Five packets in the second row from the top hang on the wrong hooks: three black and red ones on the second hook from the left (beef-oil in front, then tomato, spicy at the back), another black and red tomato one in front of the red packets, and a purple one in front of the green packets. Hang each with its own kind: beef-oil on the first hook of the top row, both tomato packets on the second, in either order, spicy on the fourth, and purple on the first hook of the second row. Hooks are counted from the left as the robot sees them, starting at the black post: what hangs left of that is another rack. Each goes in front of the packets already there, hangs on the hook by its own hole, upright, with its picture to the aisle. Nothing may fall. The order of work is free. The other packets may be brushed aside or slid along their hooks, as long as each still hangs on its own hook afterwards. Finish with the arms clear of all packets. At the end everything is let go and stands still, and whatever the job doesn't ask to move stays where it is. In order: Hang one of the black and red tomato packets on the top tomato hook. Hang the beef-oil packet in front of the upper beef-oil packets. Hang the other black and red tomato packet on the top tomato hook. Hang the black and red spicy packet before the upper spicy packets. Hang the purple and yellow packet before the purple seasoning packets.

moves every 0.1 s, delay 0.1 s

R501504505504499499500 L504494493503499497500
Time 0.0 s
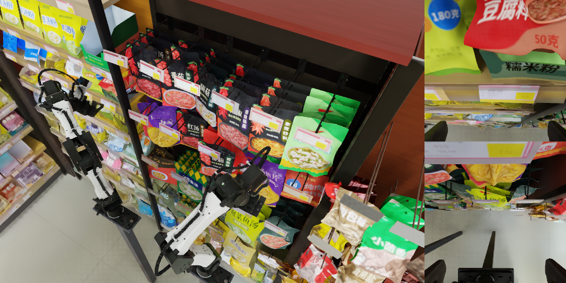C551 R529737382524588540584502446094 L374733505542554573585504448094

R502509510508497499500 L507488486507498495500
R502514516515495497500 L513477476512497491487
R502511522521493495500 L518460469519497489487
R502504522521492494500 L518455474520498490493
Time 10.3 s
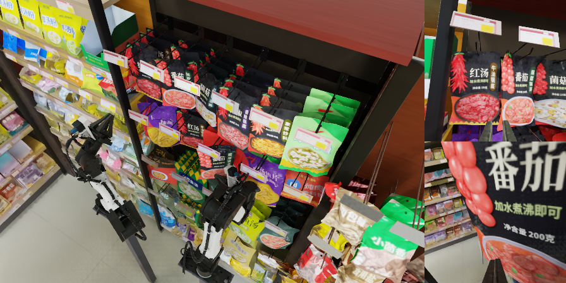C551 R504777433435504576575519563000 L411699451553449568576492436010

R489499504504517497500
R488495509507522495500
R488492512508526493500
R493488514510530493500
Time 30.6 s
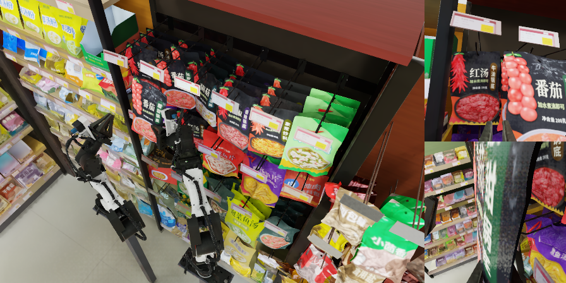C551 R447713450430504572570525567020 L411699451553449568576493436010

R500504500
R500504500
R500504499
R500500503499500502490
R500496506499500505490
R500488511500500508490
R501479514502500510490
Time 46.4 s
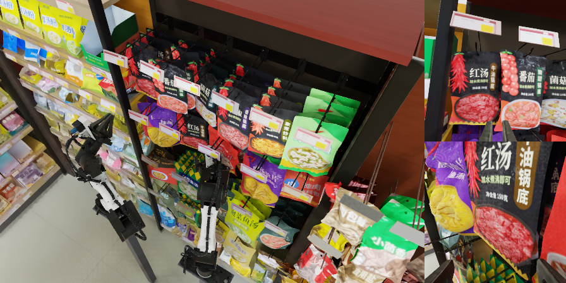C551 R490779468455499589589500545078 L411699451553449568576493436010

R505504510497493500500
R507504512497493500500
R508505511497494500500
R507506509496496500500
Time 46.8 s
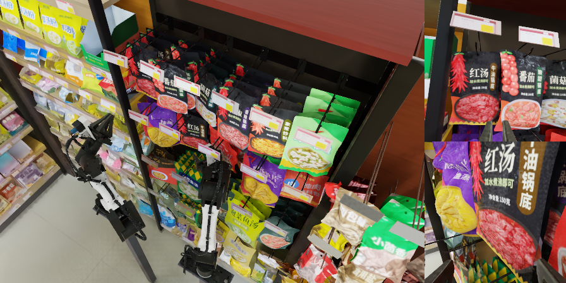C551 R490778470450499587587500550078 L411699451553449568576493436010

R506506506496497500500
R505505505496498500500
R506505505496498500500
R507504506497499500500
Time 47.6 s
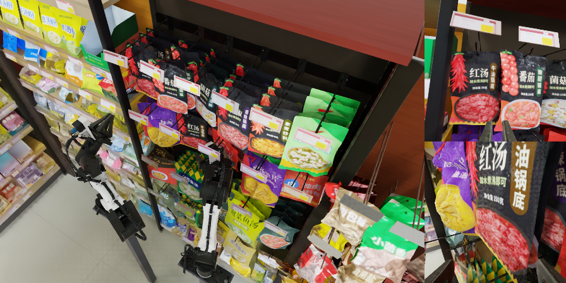C551 R491779471447500585585501553078 L411699451553449568576493436010

R501503501
R501502500
hold
hold
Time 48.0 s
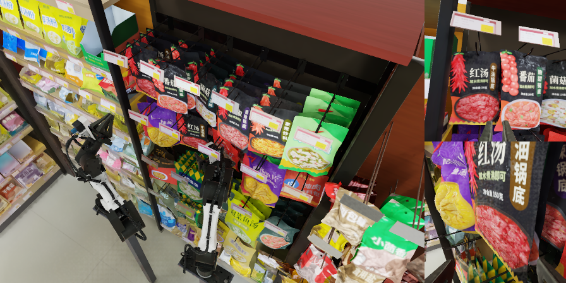C551 R491780471447502585585502553078 L411699451553449568576493436010

hold
R500499502
R499499504
R498499508
R496499511
R492499514
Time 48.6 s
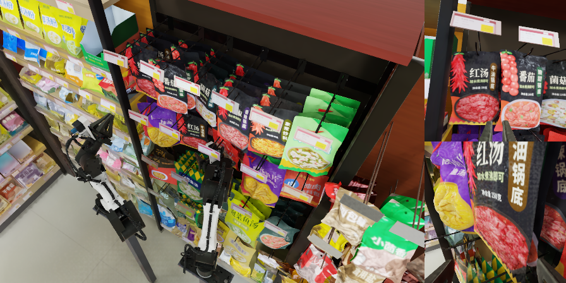C551 R492780472447501585585501553078 L411699451553449568576493436010

R487500516
R483501518
R482502519
R487501515
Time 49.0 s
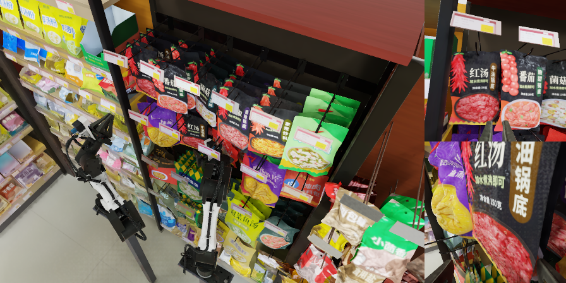C551 R488780477446501584584502554078 L411699451553449568576493436010

R492499512500503500500
R493497510
R494497507502502501490
R494497504503500501490
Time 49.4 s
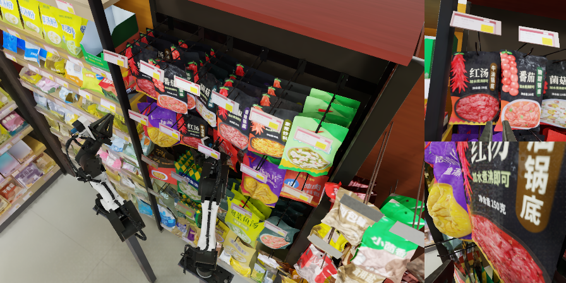C551 R487781479447502585585502553075 L411699451553449568576493436010

R491496501504499502475
R489494499506497503481
R488491498508496503471
R487489497509495503481
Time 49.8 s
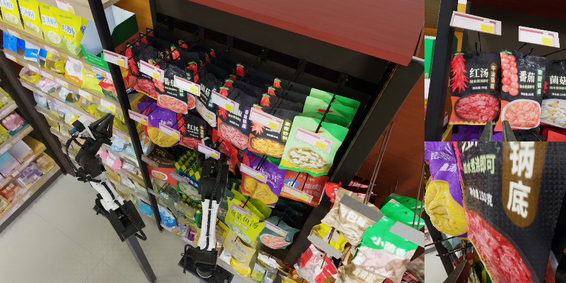C551 R487783480447502585585505553041 L411699451553449568576493436010

R485487495510494503472
R484485494511493503481
R484485494510493503483
R485484495509493502491
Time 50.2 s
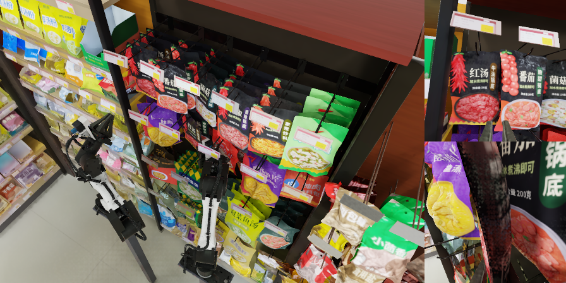C551 R486784480446497584584506554014 L411699451553449568576493436010

R487484495508494501487
R487483495508495501489
R488481496508496500490
R489479496508496500490
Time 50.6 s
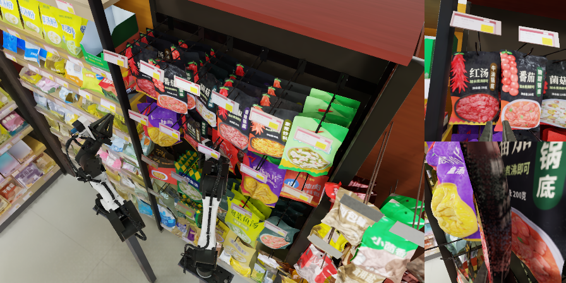C551 R485784479444496583583507556012 L411699451553449568576493436010

R490480496508496499490
R490480497508497499490
R490480497508497499490
R491480497508497499490
R491480497508497499490
R491480497508497499490
R491480497508497499490
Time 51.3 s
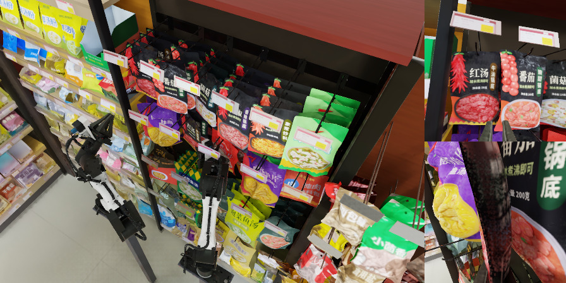C551 R484784479444496582582507557011 L411699451553449568576493436010

R493482497508498499490
R495484498507498499490
R496487498505499499490
R497487498505499499490
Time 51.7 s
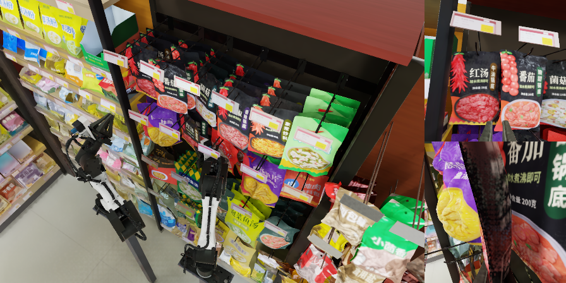C551 R483782479442494582581506558011 L411699451553449568576493436010

R497488498505499499490
R497488498505499499490
R498488499505499499490
R498488499505499499490
R498489499505499499490
R498489499504499499490
R498489499504499499490
R498489499504499499490
R498489499504499499490
R499489499504500499490
R499489499504500499490
R499490499504500499490
R499490499504500499490
R499490499504500499490
R499490499504500499490
R500490500504500499490
R500490500504500499490
R500491500504500499490
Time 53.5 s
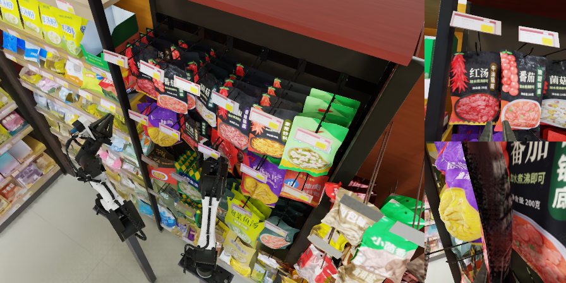C551 R483782479442494581581507559011 L411699451553449568576493436010

R500490500505501499490
R500491500505501499490
R500491500505501499490
R500491500505501500490
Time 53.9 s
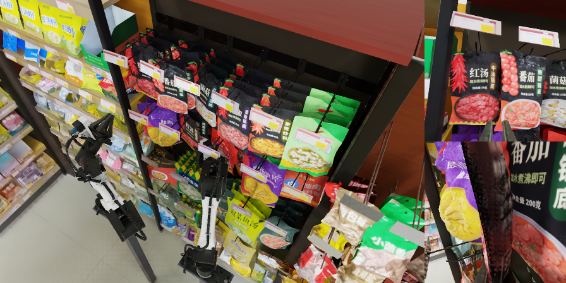C551 R482782479442495581581506559011 L411699451553449568576493436010

R501491500505501500490
R499491499504500501490
R498491497503500501490
R495492495502499503490
R493493493501498505490
R491493492501497505490
R490494491500497506490
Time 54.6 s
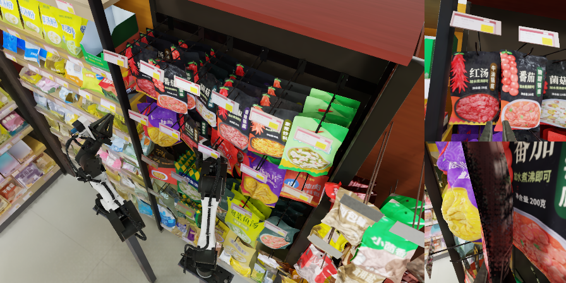C551 R481782478441496581580510559011 L411699451553449568576493436010

R490494489500497506490
R490494488500496506490
R489494484500497505490
R487494480500497504490
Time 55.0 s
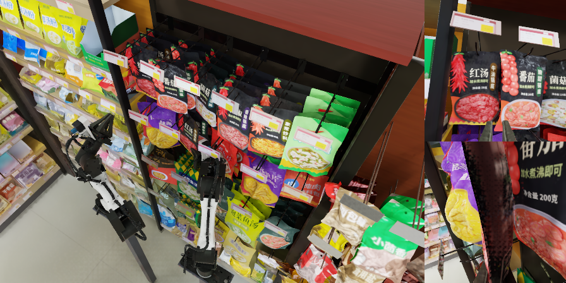C551 R478782475440497580578518560011 L411699451553449568576493436010

R486494476500498503490
R485494475500498503490
R484495474501498502490
R483496474501498502490
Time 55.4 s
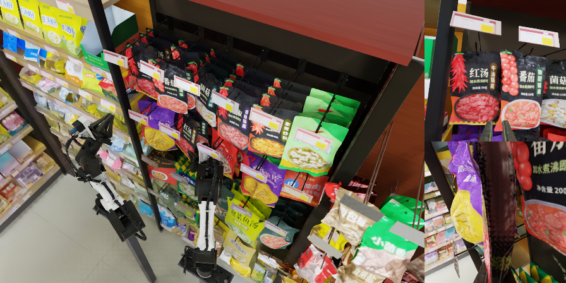C551 R475781469441499581578526557011 L411699451553449568576493436010

R483496473501498500490
R484496472501497499490
R488498478502497498490
R492498480502495496490
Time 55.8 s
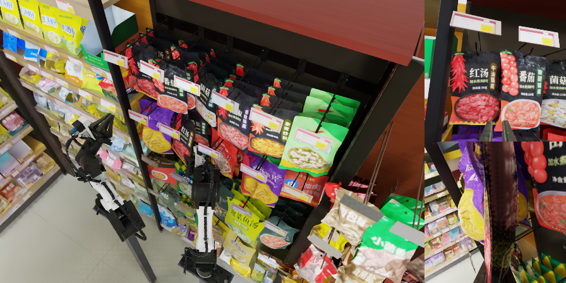C551 R471779462443501582578532554012 L411699451553449568576493436010

R494499482502494495490
R495499481502494494490
R496499482502493493490
R496501485503493493490
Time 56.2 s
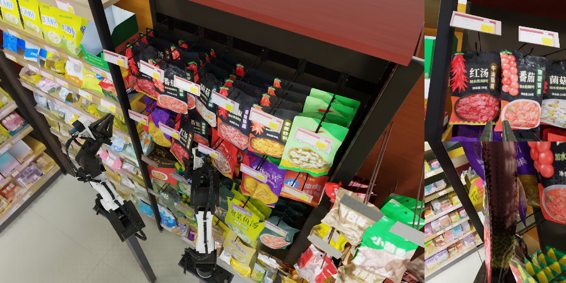C551 R470778459442505582578534553012 L411699451553449568576493436010

R496501486503493493490
R496502486504492492490
R496502484503492492490
R496502485503492492490
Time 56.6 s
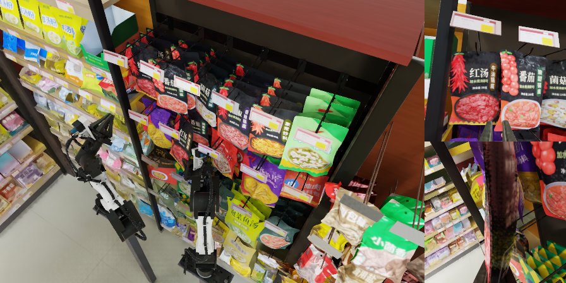C551 R470777456442508581578535552012 L411699451553449568576493436010

R496503487505491492490
R496505489506491492490
R495505491507491493490
R494505490506491493490
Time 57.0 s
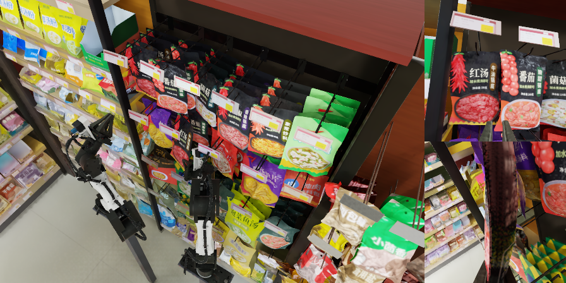C551 R471777455443510582579535551012 L411699451553449568576493436010

R494505490506491494490
R494505490506491494490
R493504491506491494490
R493503493505492496490
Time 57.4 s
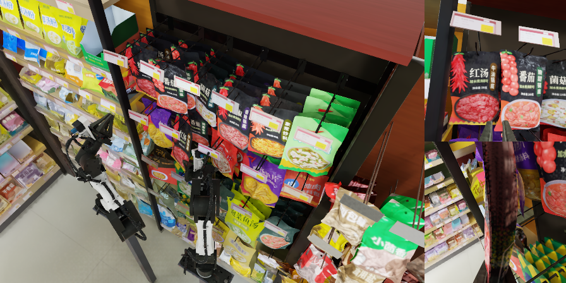C551 R471777454442510581579531553012 L411699451553449568576493436010

R492502495504493498490
R492501495503494499490
R492501496503495499490
R492501497503495499490
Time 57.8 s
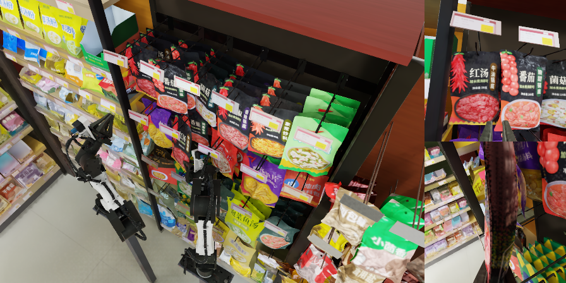C551 R471778454440510580578529555012 L411699451553449568576493436010

R492500497502496500490
R493500498502496500490
R493500498502496500490
R494500498502497500490
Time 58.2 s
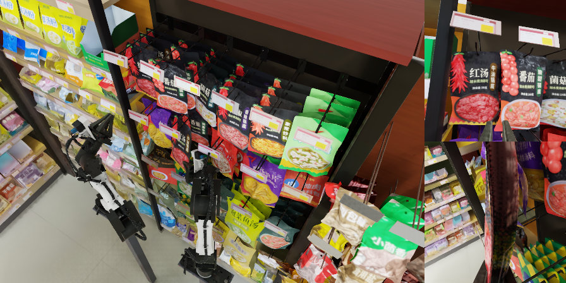C551 R471778454439510579578528556012 L411699451553449568576493436010

R494499498502497500490
R494499499
R495499499
R495499499
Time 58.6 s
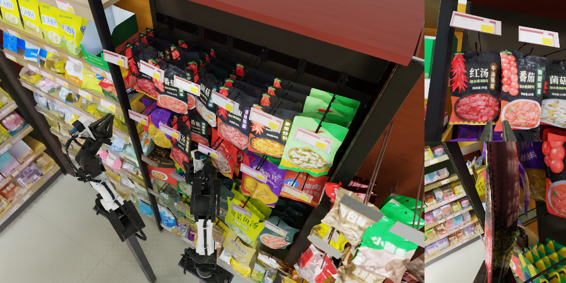C551 R471778453439510578577528557012 L411699451553449568576493436010

R495499499
R495499499
R496499500
R496499500
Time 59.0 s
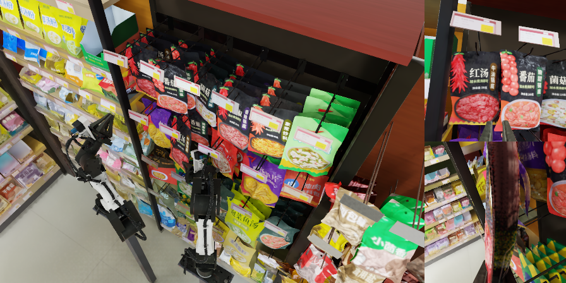C551 R471778453438510578577528558012 L411699451553449568576493436010

R496498500
R496498500
R497498500
R497498500
R497498500
R497498500
R498498500
R498498500
R498498500
R499498501
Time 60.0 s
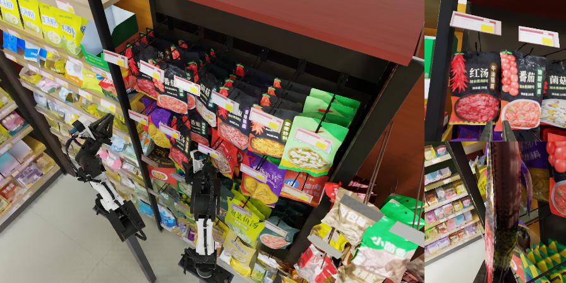C551 R470778453437509577576528559012 L411699451553449568576493436010

R499498501
R499498501
R499498501
R499498501
R500498499
R501498498
R501499493502498499490
R501500489503495499490
R500501484504491498490
R500502480505488497490
R500499480505488498490
R502497481505489498490
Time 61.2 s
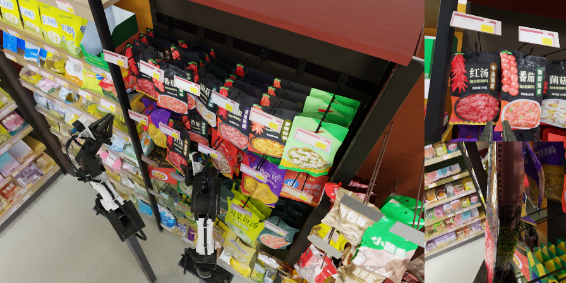C551 R468779448429509570569525568012 L411699451553449568576493436010

R504492485503491500490
R508491489499495501490
R513494493494498502490
R512491492494497502490
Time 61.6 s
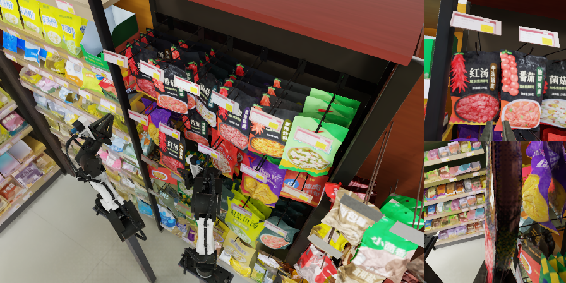C551 R465777444420505559559520578012 L411699451553449568576493436010

R511488491494497502490
R511486491495498502490
R510486492497500501490
R509486493
